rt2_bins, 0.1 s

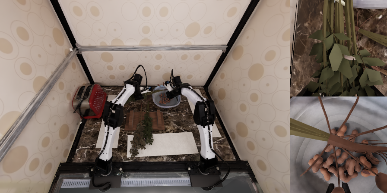R 543 -145 94, 41 27 -87, 50 -87 -3, 11. L 529 105 126, 40 -17 -90, -91 -24 -35, 71. Camera -127 67 896, 64 -1 -77, -1 -100 0

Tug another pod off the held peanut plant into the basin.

0 128 128 123 128 128 128 227 128 128 128 128 129 128 171
